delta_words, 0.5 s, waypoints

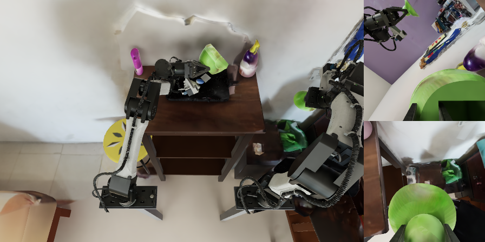R 458 671 437, 10 84 53, 98 0 -19, 39. L 91 695 609, 99 -12 -10, 16 66 74, 22. Camera 844, -2 89 47, 100 2 0

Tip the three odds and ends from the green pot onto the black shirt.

R right 0 tipaway 0 close 39 L left 2 up 14 near 3 tipaway 5 tipright 1 close 22
